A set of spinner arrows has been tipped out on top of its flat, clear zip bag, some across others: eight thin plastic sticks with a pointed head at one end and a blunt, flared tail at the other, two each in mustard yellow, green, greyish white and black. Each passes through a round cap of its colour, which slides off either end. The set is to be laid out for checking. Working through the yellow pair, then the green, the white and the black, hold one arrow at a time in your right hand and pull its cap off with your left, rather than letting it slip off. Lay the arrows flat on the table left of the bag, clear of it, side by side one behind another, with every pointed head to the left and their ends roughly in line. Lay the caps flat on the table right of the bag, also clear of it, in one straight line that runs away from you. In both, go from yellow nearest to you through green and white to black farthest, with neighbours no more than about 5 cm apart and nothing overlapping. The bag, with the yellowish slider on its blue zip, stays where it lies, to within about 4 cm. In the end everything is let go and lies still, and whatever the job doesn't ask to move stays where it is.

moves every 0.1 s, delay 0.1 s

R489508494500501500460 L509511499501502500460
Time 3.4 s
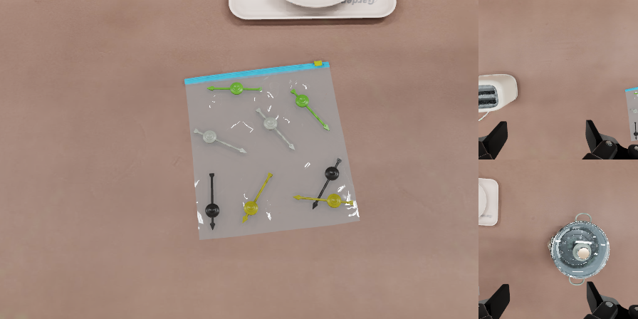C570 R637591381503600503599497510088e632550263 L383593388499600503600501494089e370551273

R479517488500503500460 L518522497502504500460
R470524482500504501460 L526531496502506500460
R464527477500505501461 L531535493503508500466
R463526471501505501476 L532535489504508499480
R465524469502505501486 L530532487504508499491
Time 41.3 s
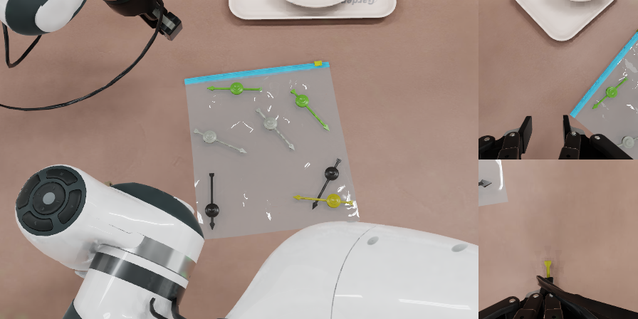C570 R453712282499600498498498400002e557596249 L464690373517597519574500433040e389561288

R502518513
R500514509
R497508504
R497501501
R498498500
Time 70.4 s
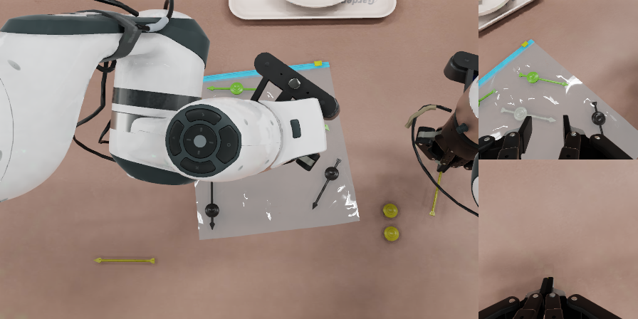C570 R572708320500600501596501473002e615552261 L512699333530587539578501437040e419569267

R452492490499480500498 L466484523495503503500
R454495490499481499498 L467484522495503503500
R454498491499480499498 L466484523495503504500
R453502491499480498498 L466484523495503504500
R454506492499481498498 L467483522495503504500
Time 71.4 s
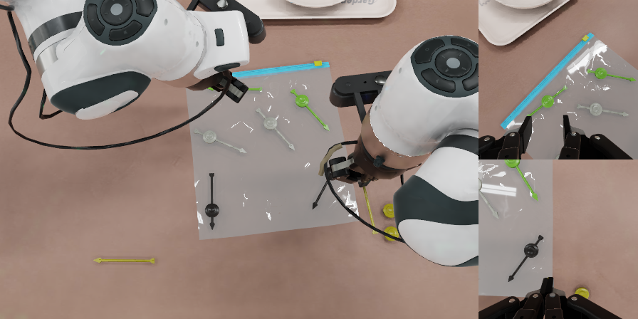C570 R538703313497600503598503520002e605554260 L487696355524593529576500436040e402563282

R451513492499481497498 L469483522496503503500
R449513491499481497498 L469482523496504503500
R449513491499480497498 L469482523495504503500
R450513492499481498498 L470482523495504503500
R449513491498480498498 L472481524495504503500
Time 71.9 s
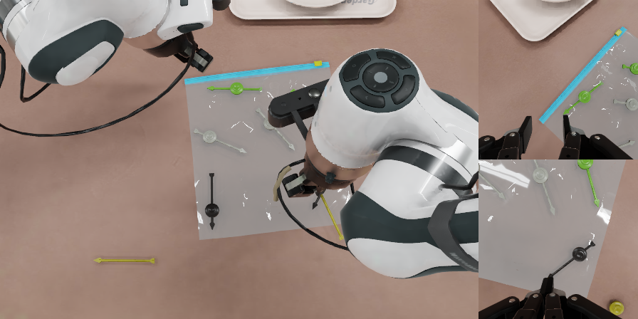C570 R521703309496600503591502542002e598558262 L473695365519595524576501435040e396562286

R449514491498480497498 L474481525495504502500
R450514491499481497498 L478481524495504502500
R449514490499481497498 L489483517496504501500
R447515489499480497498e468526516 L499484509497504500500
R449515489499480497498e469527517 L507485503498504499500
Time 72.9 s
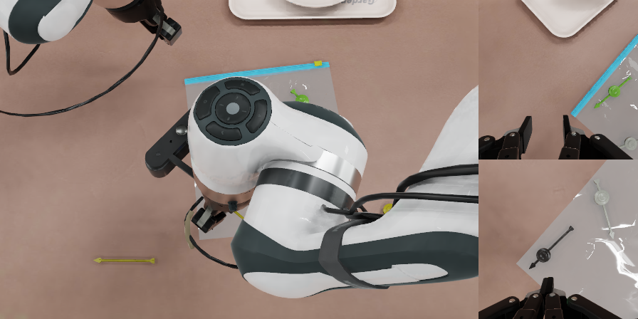C570 R488702302495600504561500579002e582569266 L464691373517597519575500434040e391561288

R449516489498481498498 L501495501
R447516488498481498498
R446517488498481498498 L499501499
R448517488498481497498 L500502499
R447517487498481498498 L500502499
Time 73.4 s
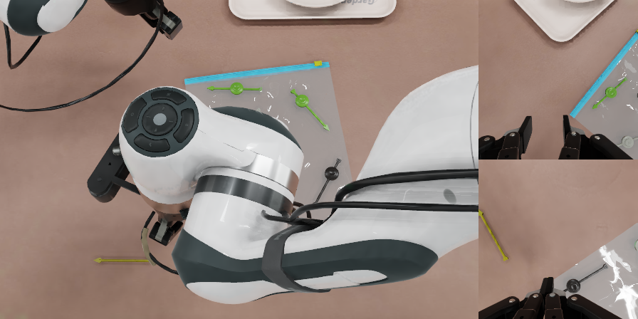C570 R471702299494600504541499591002e574577268 L464689373517597519574500432040e390560287

R446518487498481498498 L500502499
R448518488498482498498 L500502499
R448522488499481498498 L500502499
R449526488499482498498 L500502499
R454528489498483498498 L500502499
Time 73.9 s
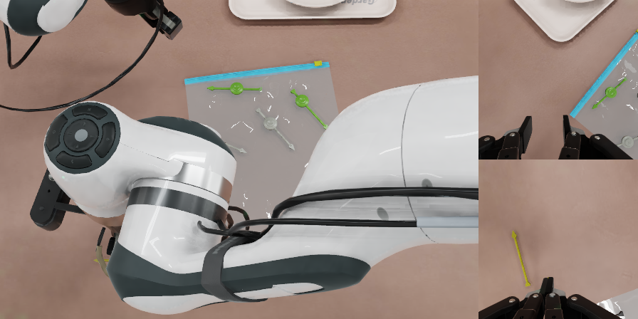C570 R454702296494600504519497598002e566589269 L464689373517597519574500432040e390560287

R460530490498486498498 L500502499
R466530493497488499498 L500502499
R472528495497491499498
R480524496497493499498
R487524497497496498498
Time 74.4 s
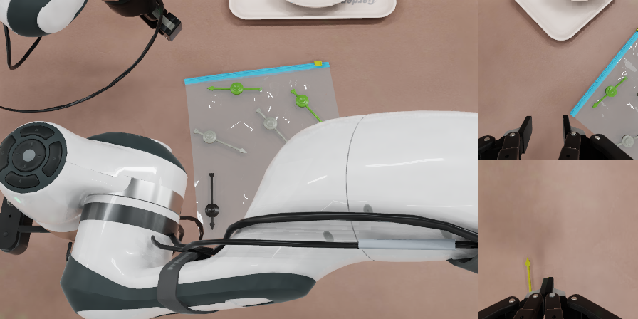C570 R443707294493600504504496600002e559602268 L464690373517597519574500432040e390560287

R492524497497497498498
R495524496497498498498
R496524496497498498498
R498524496497498498498
R499524496498499498498
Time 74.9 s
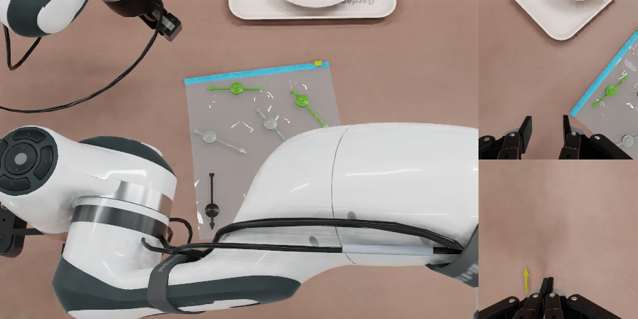C570 R441710294494600504502496600002e557607268 L464690373517597519574500432040e390560287

R499523496498499498498
R499521496497499499498
R499518496497499499498
R499517497
R499516497
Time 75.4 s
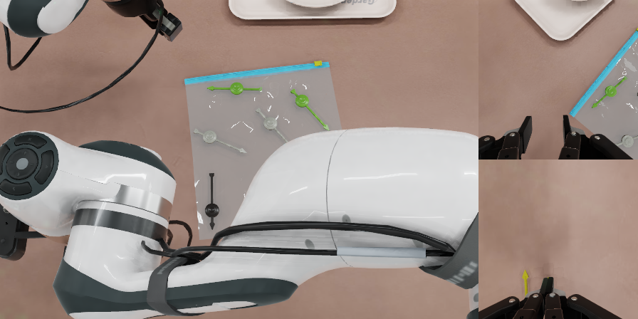C570 R441712294494600504502496600002e556609268 L464690373517597519574500432040e390560287

R499516497
R499515497
R499511498
R499505500
hold
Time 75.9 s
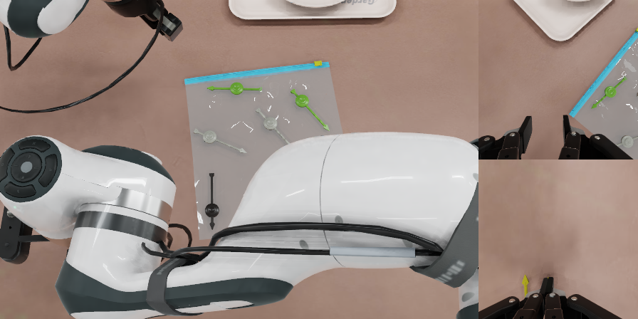C570 R440717293494600502501498600002e556612269 L465690373518597519574500432040e390561287

R501497500
R502498499
R502498498
R502499499
R502499499
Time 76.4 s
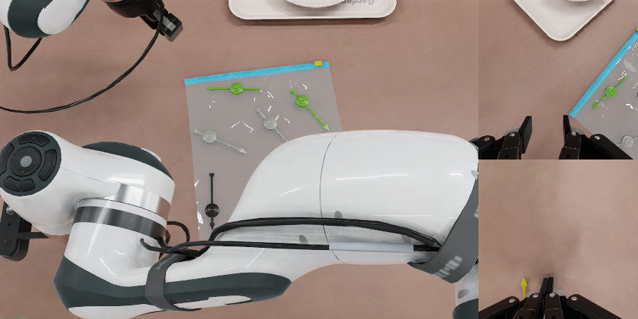C570 R440717293494600501501499600002e556613269 L464690373518597519574500432040e390561287

R502499500
R502499500
R502499500
R502499500
R502499500
R502499500
R502499500
R502499500
R502499500
R502499500
R502498500
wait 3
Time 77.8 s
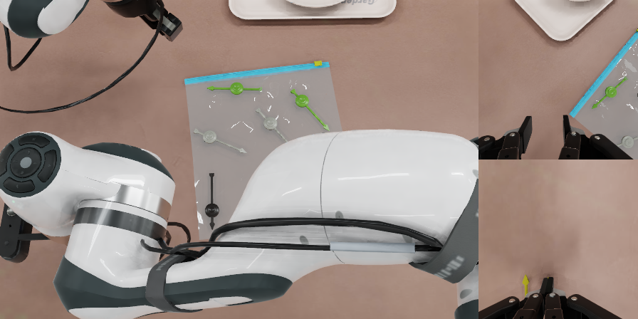C570 R441716293495600501501499600002e556613269 L464690373517597519574500432040e390561287

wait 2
R498501500
R498501500
R498501500
R498501500500501500520
R498501500500501500520
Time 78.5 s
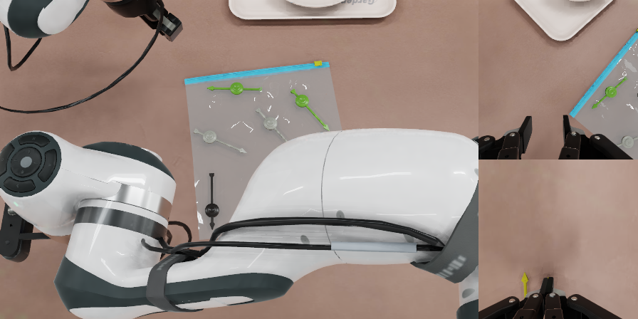C570 R441716293495600501501499600002e556612269 L464690373517597519574500432040e390561287

R498501500500501500520
R498501500500501500508
R498501500
R498501500
R498501500
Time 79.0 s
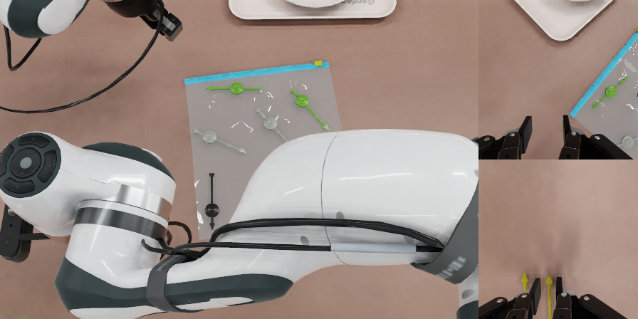C570 R441716293495600501501499600022e556612269 L464690373517597519574500432040e390561287

R498501500
R498501500
R498501500
R499502500
R499489500
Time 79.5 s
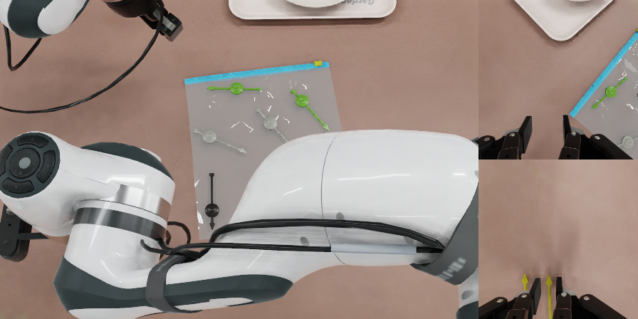C570 R441716293495600502502499600022e556612269 L464690373517597519574500432040e390561287

R500475500
R508468505500492500500
R518465510501484499500
R530468515501476498500
R540473518501473498500
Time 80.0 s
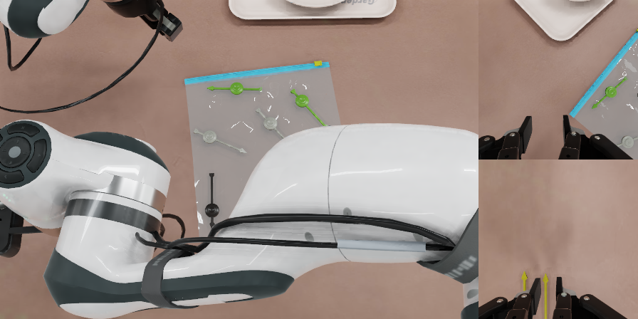C570 R440708296494600503492497600022e558608270 L464690373517597519574500432040e390561287

R547481519500471497500
R550487519500470498500
R550491518500469498500
R550493517500469499500
R550493516500469499500
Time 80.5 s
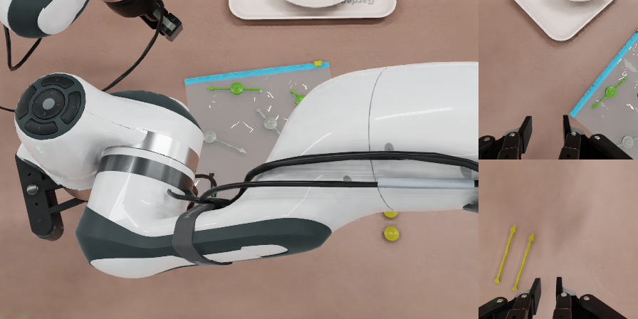C570 R453705306497600502459497591022e564597276 L464690373517597519574500432040e390561287

R550492516501469499500
R550491516501470499500
R550491516501470500500
R549491515501469500500
R549491516501469500500
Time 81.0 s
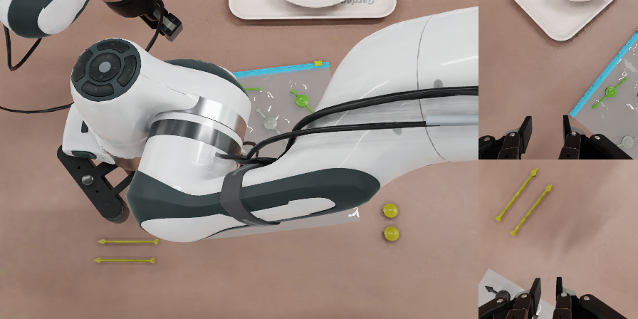C570 R467705315498600501430497571022e572589282 L464690373517597519574500432040e390561287

R549492515501469500500
R549492515500469500500
R549492515500469500500
R549492515501469500500
R548491516501470500500
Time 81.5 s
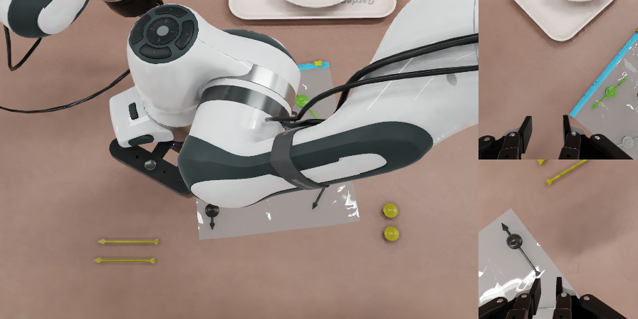C570 R481704324498600500409498542022e581583287 L464690373517597519574500432040e390561287

R548491515501470500500
R547491514501469500500
R547491514501469500500
R547492514501469500500
R547492514501469500500
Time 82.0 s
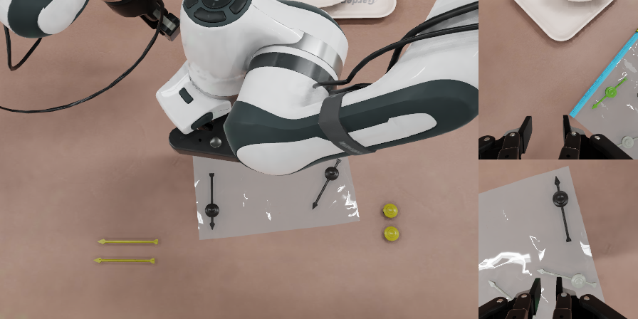C570 R494704333499600500400499508022e590578291 L464690373518597519574500432040e390561287

R547492515501469500500
R547492514501469500500
R546492514501469501500
R545492513501470501500
R535493506501478501500
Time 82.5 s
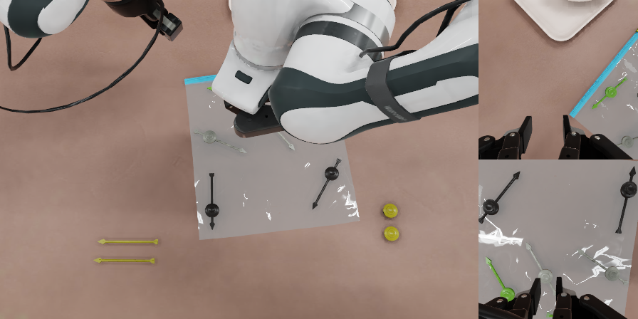C570 R508703342500600499404499472022e598576294 L464690373518597519574500432040e390561287

R532493504501480500500
R529493502502481500500
R527493501502481500500
R525493500502484500500
R524493499501486500500
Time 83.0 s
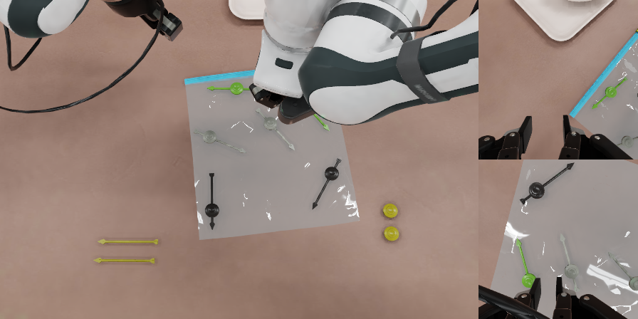C570 R516703347500600499411500454022e603574296 L464690373518597519574500432040e390561287

R521493498501488501500e520488498
R520493497501489501500e520489499
R519493497501490501500
R519495496501490500500
R518496496501490500500
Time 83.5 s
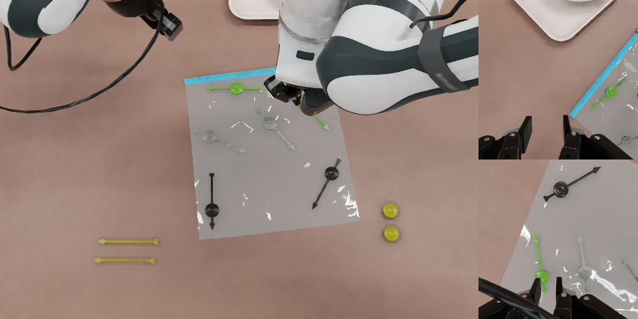C570 R520702350500600499416499445022e607573297 L464690373518597519574500432040e390561287

R516496495501490500500
R513496493501492500500e515493499
R511495492501494500500e514493498
R509496491501496500500
R509498490500497500500
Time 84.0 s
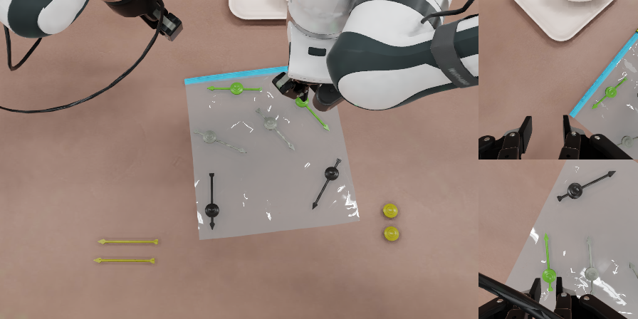C570 R522701351499600500420499441022e610573298 L464690373518597519574500432040e390561287

R508499490
R508499491
R506498495
R504497499
R502496501
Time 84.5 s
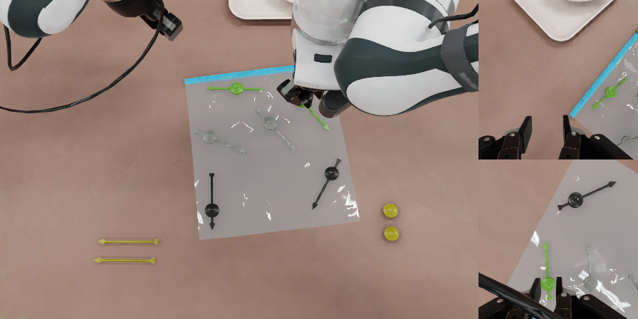C570 R524702348500600499421499439022e611572298 L464690373518597519574500432040e390561287

R501496501
R500497501
hold
hold
hold
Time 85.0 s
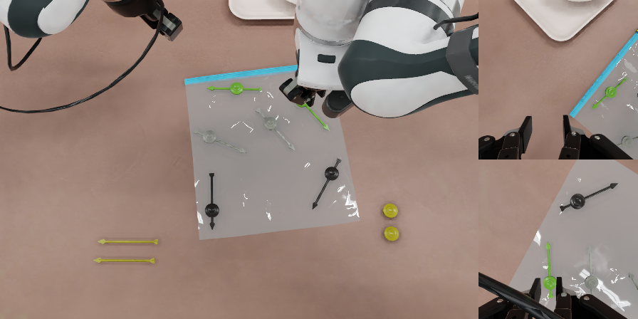C570 R524701348500600500421500438022e612571297 L464690373517597519574500432040e390561287

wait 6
R498501499
R498501499
R498501499
R498501499
R498501499
R502513497499499500511
R505522495499499500511
R505524495499499500510
R504526496
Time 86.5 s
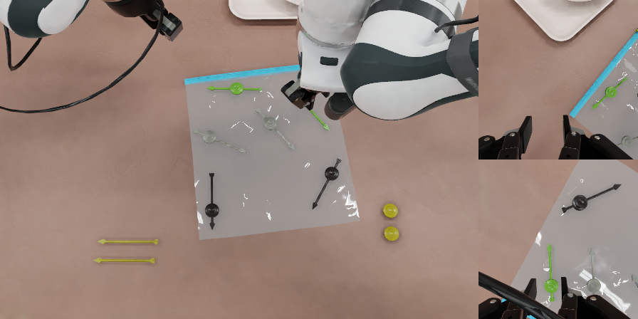C570 R526704347500600499421499438033e612572298 L464690373517597519574500432040e390561287

R503524498501498500500e503514515
R502521500e504514515
R500519500
R499517500
R498514501
